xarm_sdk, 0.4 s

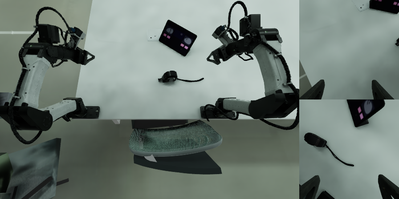R 249 -333 230, 34 35 -87, 60 -80 -8, 94. L 252 321 229, 49 -44 -75, -53 -83 15, 76. Camera -205 2 856, 32 0 -95, 0 -100 0
right.set_servo_cartesian([249.4, -333.2, 230.4, -174.7, -28.7, 34.5])
right.set_gripper_position(850)
left.set_servo_cartesian([251.9, 321.3, 229.0, 169.0, -40.1, -25.3])
left.set_gripper_position(684)

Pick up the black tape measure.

right.set_servo_cartesian([248.0, -288.1, 216.6, -175.6, -34.2, 50.7])
left.set_servo_cartesian([249.7, 268.9, 218.9, 166.7, -50.5, -37.8])
left.set_gripper_position(635)
